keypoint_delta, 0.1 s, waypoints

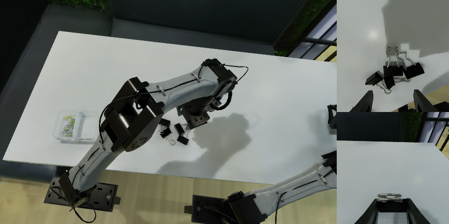R 731 665 364, 7 34 94, 100 -2 -6, 39. L 109 640 275, -19 98 -10, 47 0 -88, 59. Camera 712, 7 90 43, 100 -8 0

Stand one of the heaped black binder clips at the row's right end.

R496533493501495501487507501 L500502501498499503501500494
